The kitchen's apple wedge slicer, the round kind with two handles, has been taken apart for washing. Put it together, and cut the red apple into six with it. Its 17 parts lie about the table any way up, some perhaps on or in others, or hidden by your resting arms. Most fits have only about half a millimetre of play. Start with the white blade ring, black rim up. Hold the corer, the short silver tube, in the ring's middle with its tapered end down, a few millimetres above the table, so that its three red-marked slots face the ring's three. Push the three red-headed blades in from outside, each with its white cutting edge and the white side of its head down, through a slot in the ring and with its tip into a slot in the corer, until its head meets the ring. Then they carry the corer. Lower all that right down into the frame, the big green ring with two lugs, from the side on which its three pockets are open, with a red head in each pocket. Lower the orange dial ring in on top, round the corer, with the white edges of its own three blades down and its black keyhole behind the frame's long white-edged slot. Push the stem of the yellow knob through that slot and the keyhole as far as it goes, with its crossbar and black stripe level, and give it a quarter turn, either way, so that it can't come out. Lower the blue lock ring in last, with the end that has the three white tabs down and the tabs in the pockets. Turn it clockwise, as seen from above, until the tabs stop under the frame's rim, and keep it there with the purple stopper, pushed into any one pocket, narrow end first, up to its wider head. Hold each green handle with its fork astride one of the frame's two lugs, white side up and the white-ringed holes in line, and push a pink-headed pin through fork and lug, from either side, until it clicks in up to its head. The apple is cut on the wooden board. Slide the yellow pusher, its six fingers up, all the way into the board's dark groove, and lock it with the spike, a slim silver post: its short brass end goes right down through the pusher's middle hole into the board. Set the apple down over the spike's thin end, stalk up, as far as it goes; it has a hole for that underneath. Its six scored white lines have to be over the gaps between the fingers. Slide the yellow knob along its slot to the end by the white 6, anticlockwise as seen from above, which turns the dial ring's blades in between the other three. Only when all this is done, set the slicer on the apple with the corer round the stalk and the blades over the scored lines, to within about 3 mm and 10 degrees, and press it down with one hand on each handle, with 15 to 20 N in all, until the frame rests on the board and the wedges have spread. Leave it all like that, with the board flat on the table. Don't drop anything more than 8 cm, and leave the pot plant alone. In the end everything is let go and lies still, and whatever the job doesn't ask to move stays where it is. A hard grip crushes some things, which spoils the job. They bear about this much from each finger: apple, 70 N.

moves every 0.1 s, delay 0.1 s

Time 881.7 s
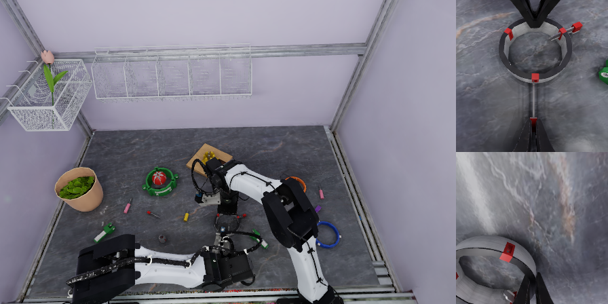C551 R499719357500600499513501599007 L494718324508574566599501488007

L501497504
L500498504
L498498503
L499498501
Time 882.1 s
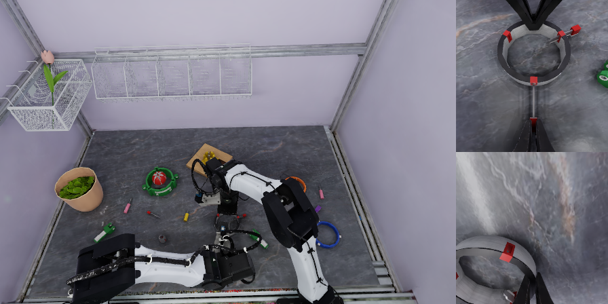C551 R499719357500600499513501599007 L494718325509574567599499488007

hold
L500499499
L501498499
L501498500
L502498501
L501498501
L500498502
L500499502
L500498502
L500499502
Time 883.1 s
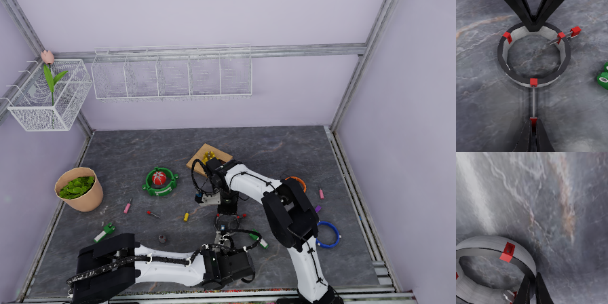C551 R499719357500600499513501599007 L494718325509574567599499488007

hold
hold
hold
hold
L500498501499500500494
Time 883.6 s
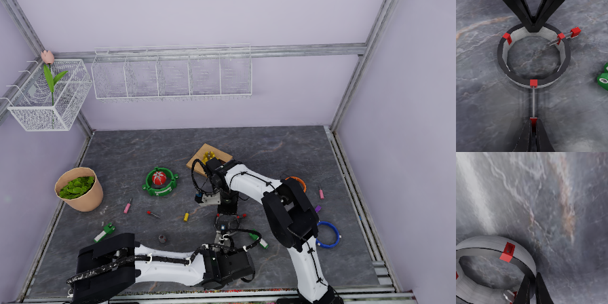C551 R499719357500600499513501599007 L494718326509574567599500487007

L500498501
L501498502
L501498502
L501498503
L501499503
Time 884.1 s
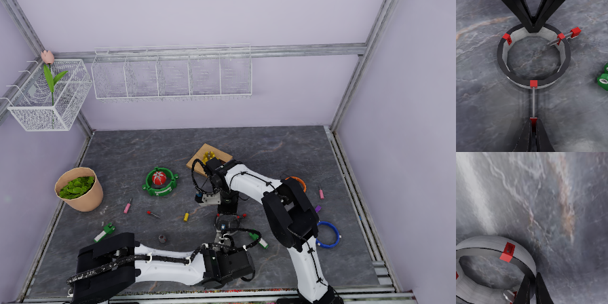C551 R499719357500600499514501599007 L494718326509574567599500487007

L501499503
L500498502
L500498502
L500498502
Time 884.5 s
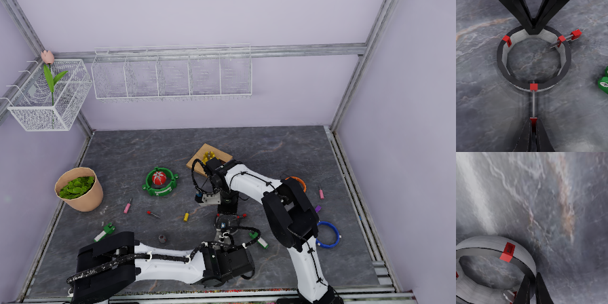C551 R499719357500600499514501599007 L494718327509574566599499487007

L501498503
L501498503
L501498503
L501498503
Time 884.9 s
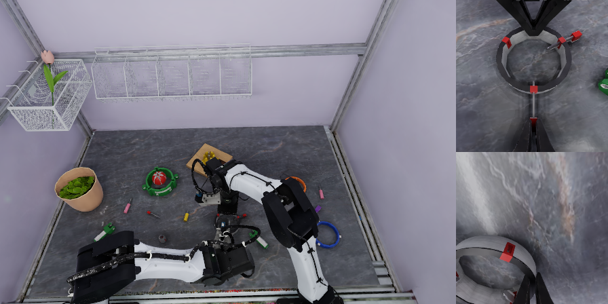C551 R499719357500600499514501599007 L494718327509575566599499487007

L501498502
L501498502
L501498502
L501498501
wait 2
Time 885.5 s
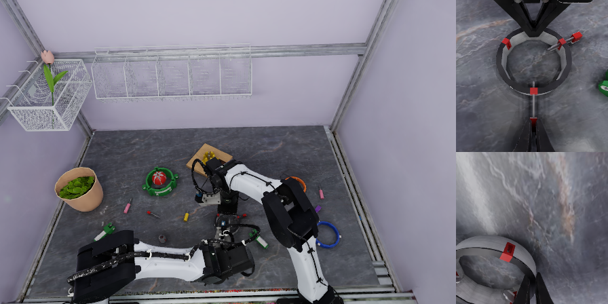C551 R499719357500600499514501599007 L494718328509575566599499487007

hold
hold
hold
L501499503502500498494
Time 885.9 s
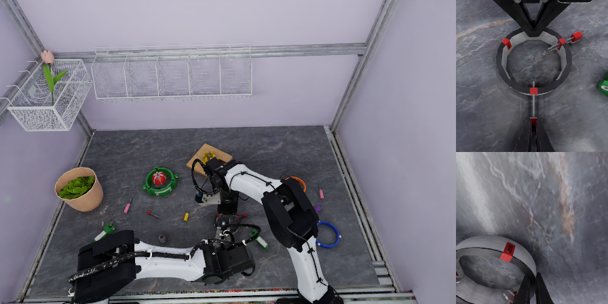C551 R499719357500600499514501599007 L494718328509575565599500487007

L502498504503500498494
L502499505503500498494
L502500506503500498494
L501500507
L500501508
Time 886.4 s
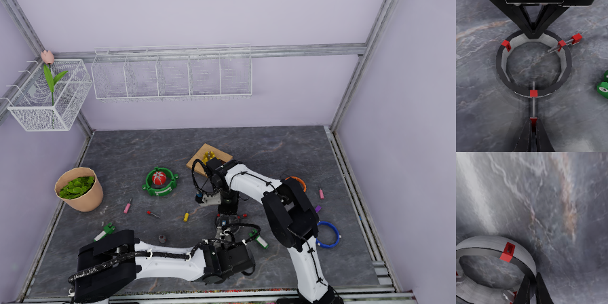C551 R499719357501600499514501599007 L495718328510575566599499487007

L500501507
R498500501 L499501506
R498500501 L499500506
R498500501 L499500505502499500494
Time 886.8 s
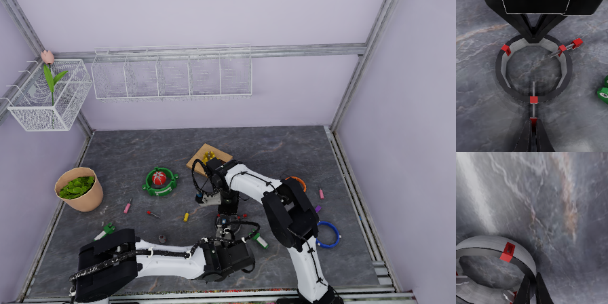C551 R499719357501600499514501599007 L495718330510574566599499487007

R498500501 L499500505
L499500504
L499500504
L499500503
L499500503
L499500503
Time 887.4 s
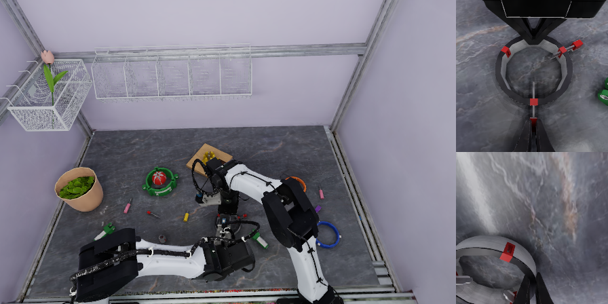C551 R499719357501600499514501599007 L495718330510574567599498487007

L499500502
L499500502
hold
hold
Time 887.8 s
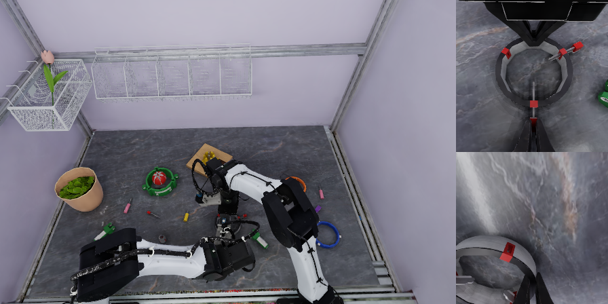C551 R499719357501600499514501599007 L495718331510573567599498488007

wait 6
L499500500500500500516
L499500500500500500516
L499500500500500500513
L501502496
L502502495497502500500
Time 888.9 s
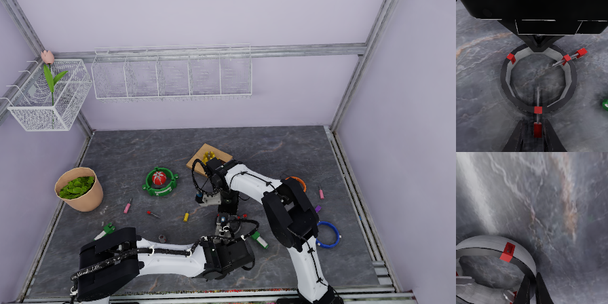C551 R499719357501600499514501599007 L494717333508572569599499489021

L502502495497502500500
L502502495497502500500
L502502495497502500500
L501502496
L500502497
L500501498
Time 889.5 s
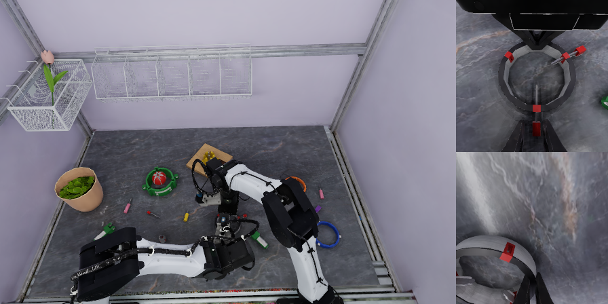C551 R499719357501600499514501599007 L495718332509573568599499488022

hold
hold
hold
hold
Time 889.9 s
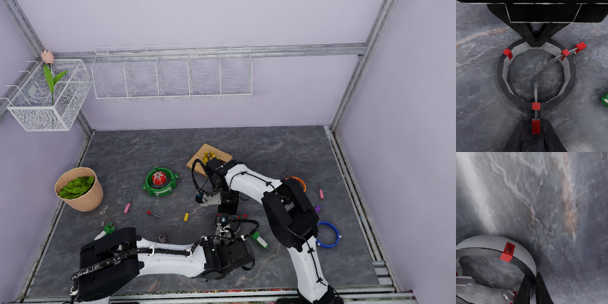C551 R499719357501600499514501599007 L495718332509574567599499488022

hold
L494492489500498501500
L488486478499497502500
L465479472487488505500
L444473472477479507500
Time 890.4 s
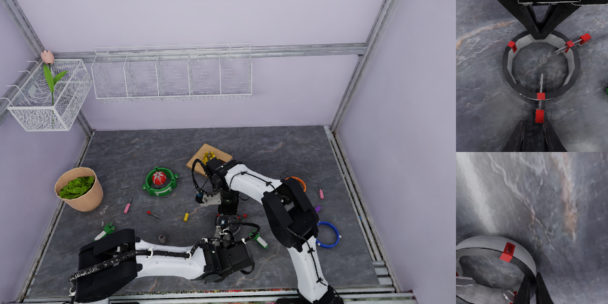C551 R499719357501600499514501599007 L493718328506576565599502488022

L434472486468473504500
L431476496464469500500
L430483504463467496500
L434488505464467492500
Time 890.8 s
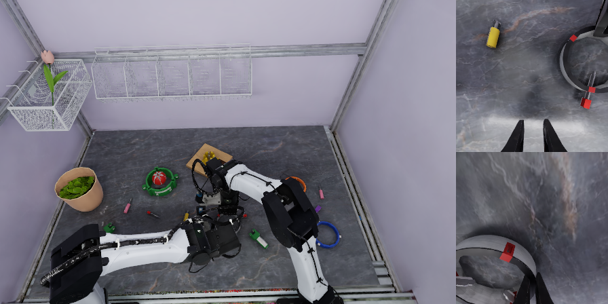C551 R499719357501600499514501599007 L475709327492591542599503513022

L439490509466468488500
L444490513468470485500
L447491518471471481500
L451491522474471479500
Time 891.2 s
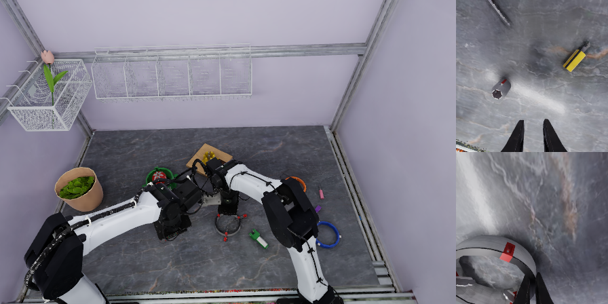C551 R499719357501600499514501599007 L452707335493599507587503550022

L453494527477471477500
L455499532478471476500
L459506535481473478500
L464509536484475480500
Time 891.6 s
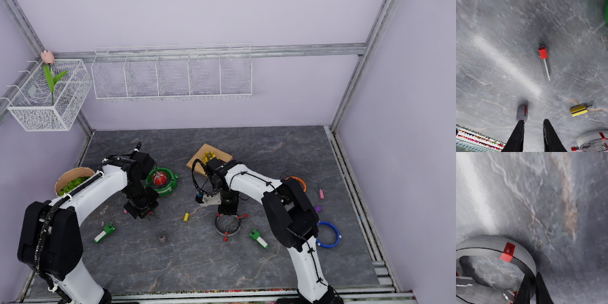C551 R499719357501600499514501599007 L431706348515598489562499578022

L475507530489482485500
L482506525493487489500
L494502511495494493500
L501500503496497495500
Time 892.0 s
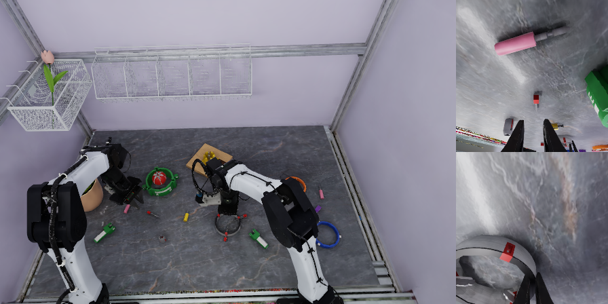C551 R499719357501600499514501599007 L419710360530594486544500590022

L504499498496499496500
L503499498497499497500
L503499498497499497500
L502500498497499498500
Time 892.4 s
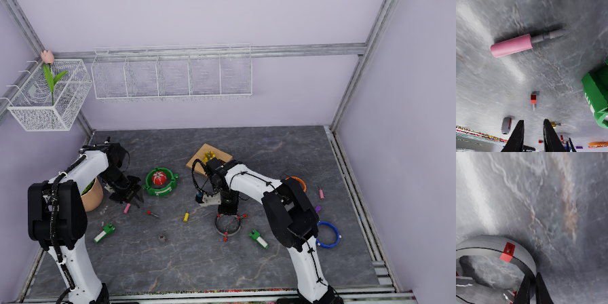C551 R499719357501600499514501599007 L420709360532594485543499590022

L502500499497499498500
hold
hold
hold
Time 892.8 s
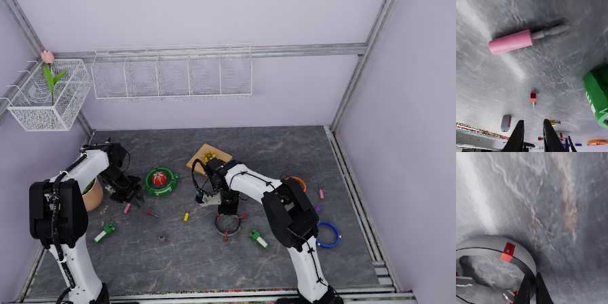C551 R499719357501600499514501599007 L420709360534593483543501590022

hold
hold
hold
L504511503502499500500
L509522505504498500500
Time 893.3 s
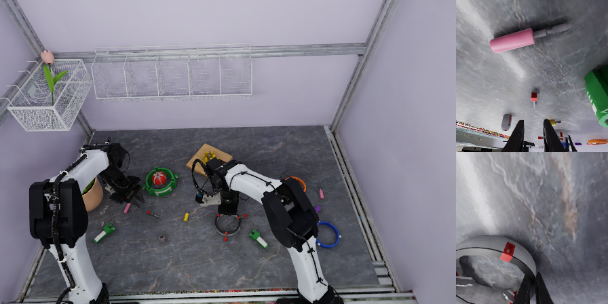C551 R499719357501600499514501599007 L420709360534592483543501590022

L511528502503498500500
L511528498
L512523497500499500500
L511520495
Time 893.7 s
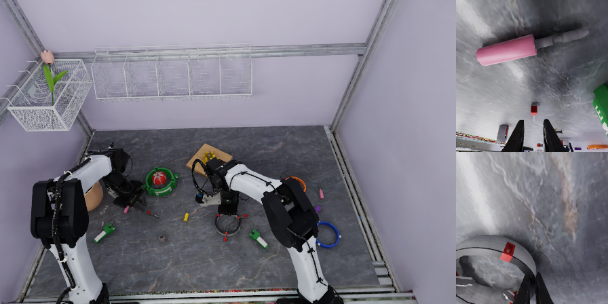C551 R499719357501600499514501599007 L422716359535592484541500591022

L508515497
L506510498
L505506500
L505505499
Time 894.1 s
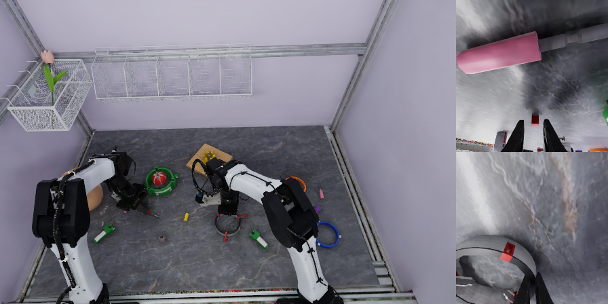C551 R499719357501600499514501599007 L423719358535592484541500591022

L505505498
L505505498
L504504498
L502502499
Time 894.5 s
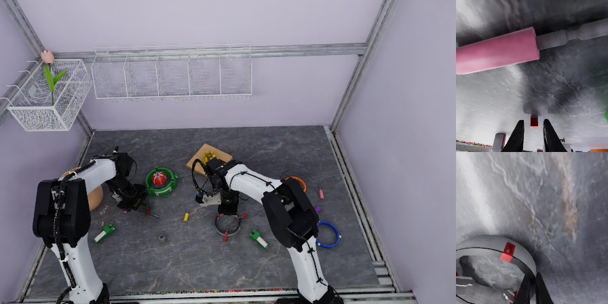C551 R499719357501600499514501599007 L424720358535592484541500591022

hold
hold
hold
hold
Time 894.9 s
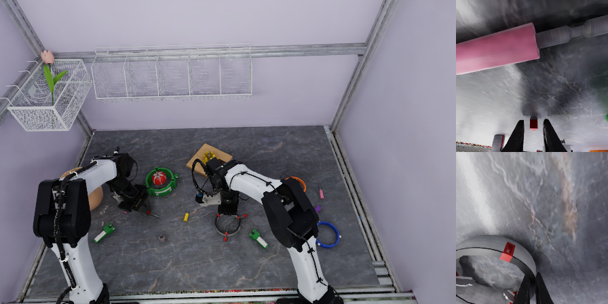C551 R499719357501600499514501599007 L424720358535592484541500591022

L500500500499501500478
L500500500499501500478
L500500500499500500493
L500500500499500500494
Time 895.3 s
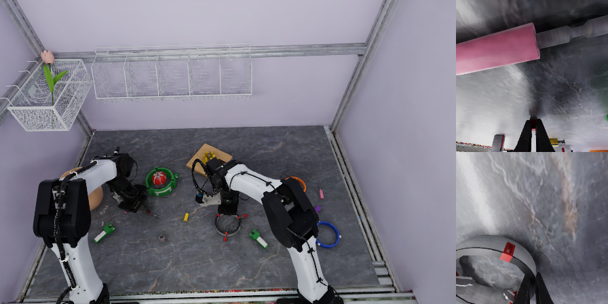C551 R499719357501600499514501599007 L424720358535592484541500591007

L500500500499500500494
L500500500499501500494
hold
hold
hold
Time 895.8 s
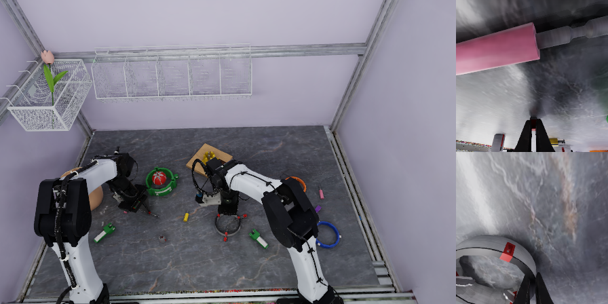C551 R499719357501600499514501599007 L424720358535592483541501591007

hold
R500500500500500500516
R500500500500500500516
R500500500500500500513
R502499498
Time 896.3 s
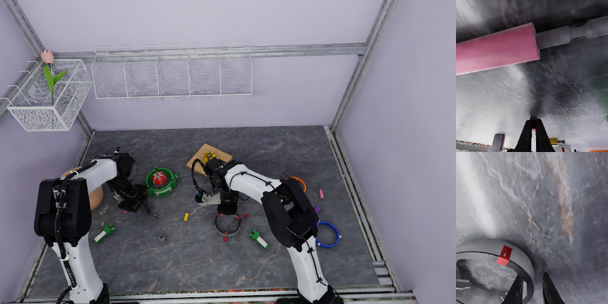C551 R499720358500600500514500599021 L424720358535592483541501591007

R502498497
R502498497
R502498497
R502498498
R502498498
R501498498
R501498498
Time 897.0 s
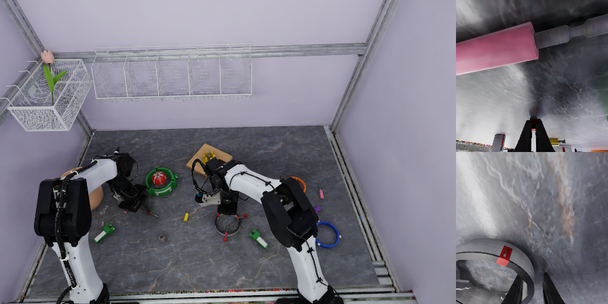C551 R499720357500600499514500599022 L424720358535592483541501591007

hold
hold
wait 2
R502489498500500500500 L500485495498500500494
R504479495498500499500 L500471490496500500494
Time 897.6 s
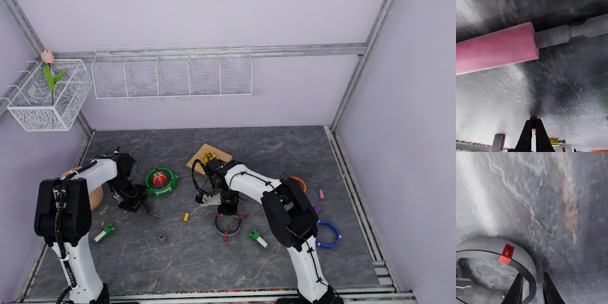C551 R499720357501600498514501599022 L424720358535592483541501591007

R501471496500509500500 L511456477497500500494
R496464501503517502500 L521445466
R496468500505539503500 L537439459500501499494
R499475496504557503500 L547441458500500498494
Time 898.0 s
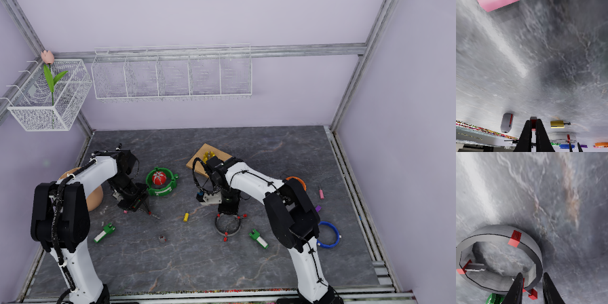C551 R501716355503600496519504598022 L427712354534592480543504590007

R501483490503566502500 L559458467498501497494
R503490485501569501500 L567473476497502497494
R503492484500568501500 L571493498498503496494
R502492485501568501500 L572508517501504495494
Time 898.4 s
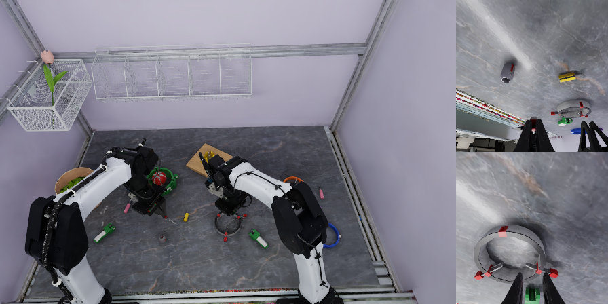C551 R502711352501600497574501568022 L449697343533592478553502585007

R502491486502567501500 L563528531499503496494
R501491486502567501500 L556539538499503497494
R501491486503566501500 L544540541500502497494
R501492487503566501500 L535537541501501496494
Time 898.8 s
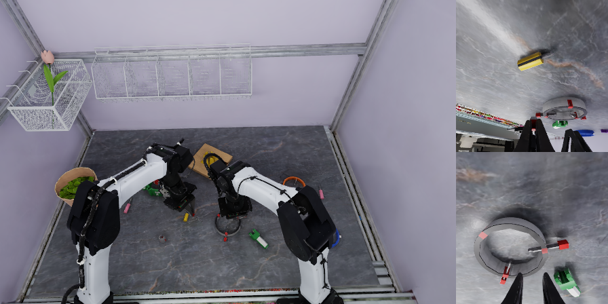C551 R504710346502600496599498511022 L469708350531591472561504579007

R501493488503562501500 L525527533501500496494
R500493489503558502500 L519518527502500496494
R499494492503542502500 L512506515502499497494
R497494495503529502500 L508498508502499497494
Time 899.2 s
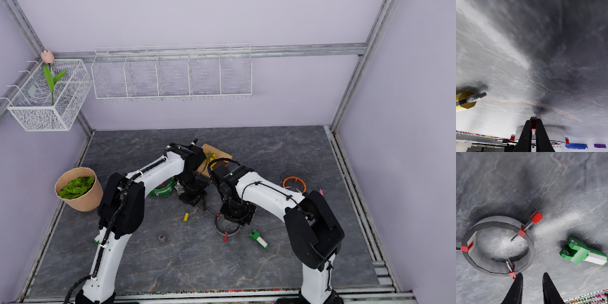C551 R507709341502600495589496455022 L476719360531590471561504579007

R495495499503516503500 L505495504501499497494
R494496501503509503500 L504495504501499497494
R495496502503505502500 L504495504501499497494
R494495504503502502500 L504496503
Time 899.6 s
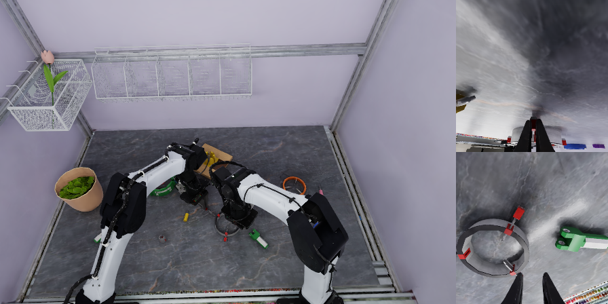C551 R507709339502600495580496440022 L477719361532590471562503579007

R494495504503501502500 L503496503
R494495504504501503500 L502497503
R494495504503501503500 L501497503
R496496503503500502500 L501498502
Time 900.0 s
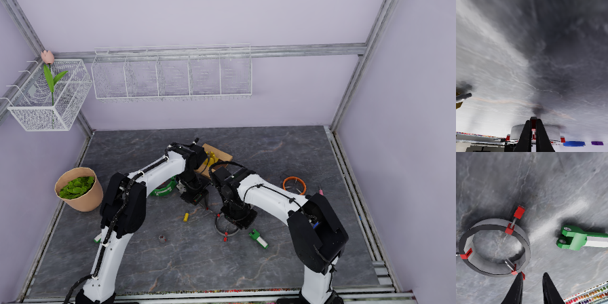C551 R506709340501600496579497438022 L478719361533590471562502579007

R498499502 L500498502
L499498502
L499498501
hold
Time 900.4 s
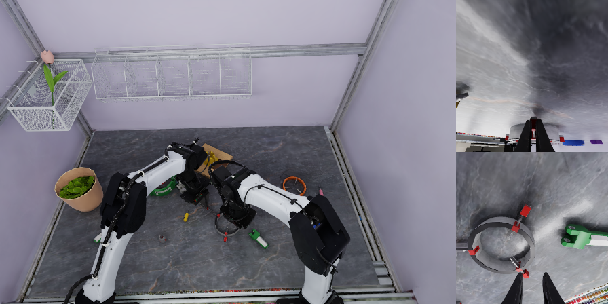C551 R506708340499600498579500438022 L478719361534590472562502579007

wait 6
R498511504503500501500
R495522508505500502500
R497528505504500501500
R499527503
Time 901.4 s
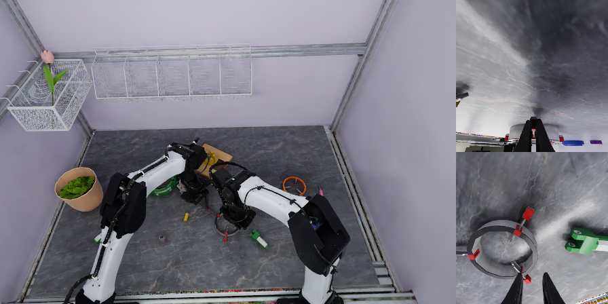C551 R505711341498600500579502438022 L478719361534590472561502579007

R501525500501500499500
R503524497499500498500
R503519498498500497500
R502515498498500497500
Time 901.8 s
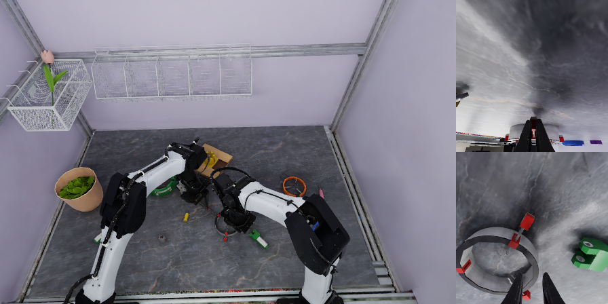C551 R505716341497600502579504439022 L478719361534590472561502579007

R502511499
R503509498
R503509498
R503509498
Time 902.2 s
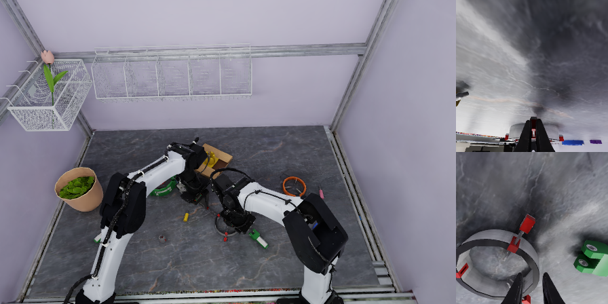C551 R505717341497600502579503439022 L478719361534590472561502579007

R503508498
R502506498
R501503498
hold
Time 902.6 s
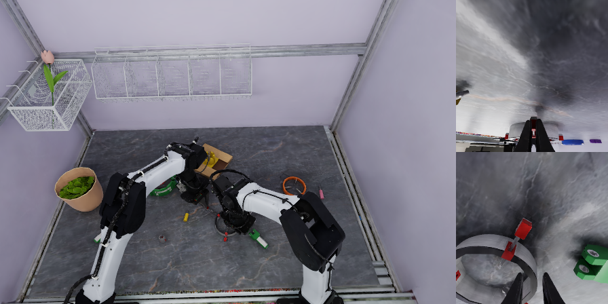C551 R506719340499600501579501439022 L478718361534590472561501579007

hold
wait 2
R501500500500500500478
R501500500500500500478
R500500500500500500493
